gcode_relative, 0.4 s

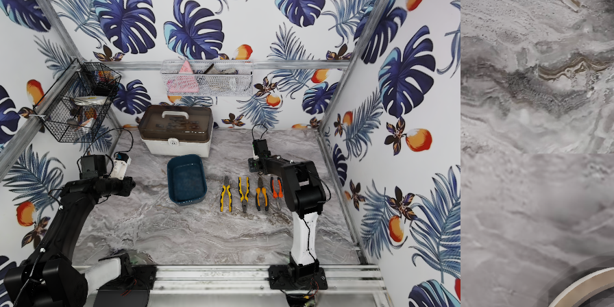R 490 -193 14, 56 8 -83, 13 -99 0, 8. L 296 326 160, 55 -9 -83, -17 -99 0, 25. Camera -119 -64 882, 62 0 -79, 0 -100 0

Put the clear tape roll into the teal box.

T1 G91 G1 X-9.0 Y24.6 Z37.6 A-0.1 B0.2 C3.0 S0.0
T2 G91 G1 X0.0 Y0.0 Z0.0 A0.0 B0.0 C0.0 S24.7
